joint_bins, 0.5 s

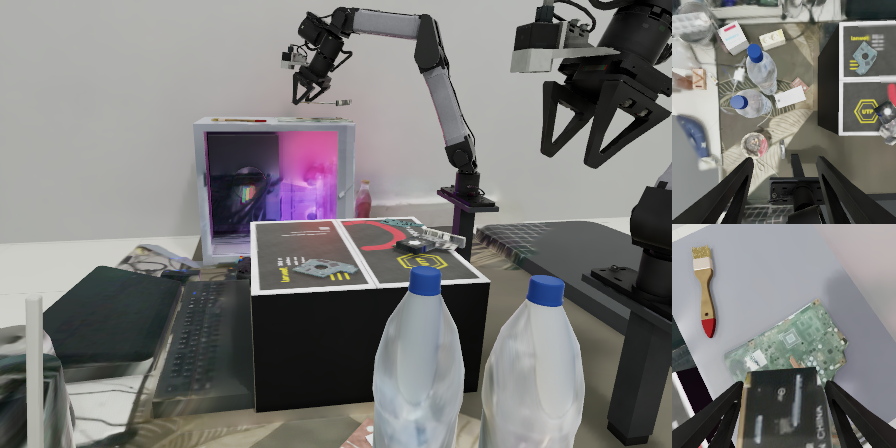R joints -32 112 121 -66 1 -2, 412 -567 473, 45 -28 -85, -51 -86 2, 85. L joints 20 61 70 -76 9 18, 213 363 447, 41 -1 -91, -1 -100 1, 69. Camera 543 806 507, -16 -94 -29, -99 16 1

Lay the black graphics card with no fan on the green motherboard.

127 134 121 130 128 128 120 128 128 128 128 128 128 191
